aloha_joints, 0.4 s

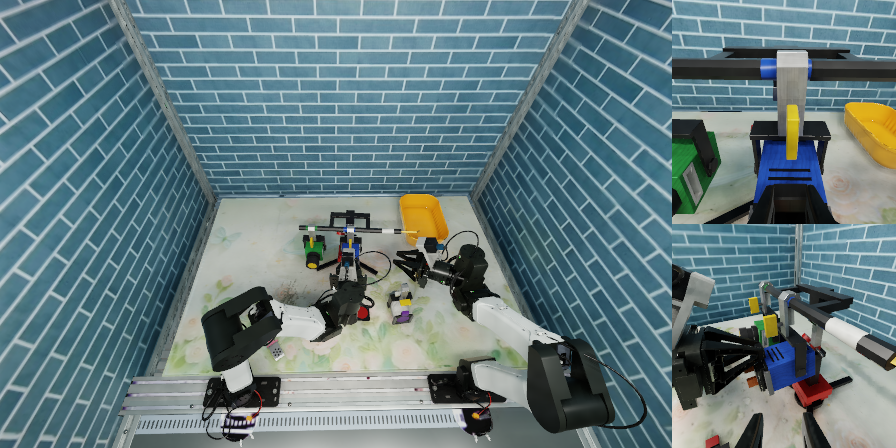R joints 7 67 27 30 -57 -9, 292 -131 210, 44 89 -11, 90 -45 0, 27. L joints -62 100 42 50 -56 -11, 315 7 174, 99 -10 -8, -10 -99 7, 22. Camera -127 61 877, 64 -2 -77, -2 -100 1
[-1.081, 1.743, 0.729, 0.875, -0.980, -0.184, 0.24, 0.115, 1.175, 0.471, 0.529, -0.986, -0.160, 0.29]

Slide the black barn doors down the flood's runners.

[-1.101, 1.827, 0.679, 1.055, -1.004, -0.126, 0.20, 0.115, 1.175, 0.471, 0.529, -0.986, -0.160, 0.29]
